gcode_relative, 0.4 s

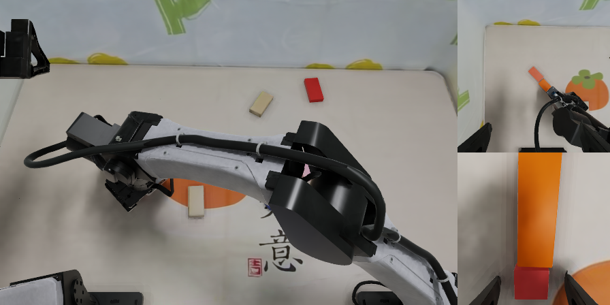R 232 206 14, 18 18 -97, 72 -70 0, 65. L 275 319 310, 43 -3 -90, -2 -100 2, 92. Camera -3 45 619, 45 -1 -89, 0 -100 2

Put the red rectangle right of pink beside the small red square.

T1 G91 G1 X0.4 Y2.9 Z22.4 A1.6 B-0.9 C-0.1 S66.2
